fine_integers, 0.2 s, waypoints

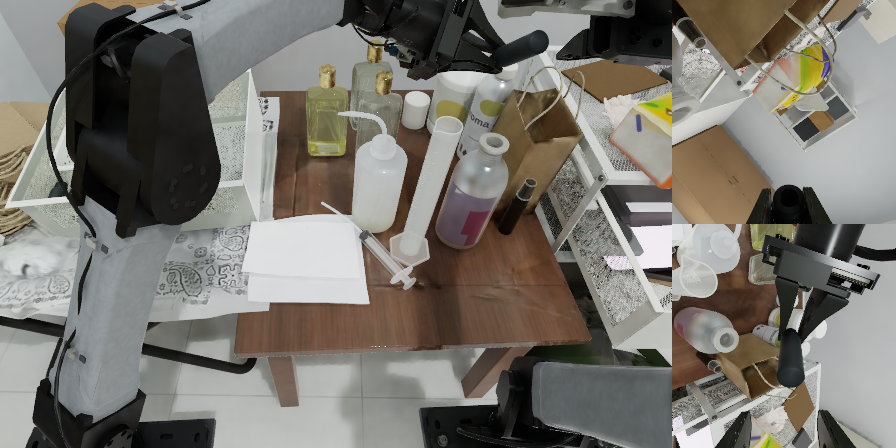R 269 -241 367, 69 12 -72, 73 -5 69, 42. L 357 -220 287, -16 -93 -33, 69 -34 63, 21. Camera -98 -1 554, 62 -5 -78, -5 -100 2
26911,-24059,36682,18181,18164,8543,4181,35654,-22029,28677,18581,6458,-6692,2065

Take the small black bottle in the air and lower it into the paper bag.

28370,-23584,36108,17910,17984,8762,4210,35580,-21747,29416,18580,6368,-6403,960
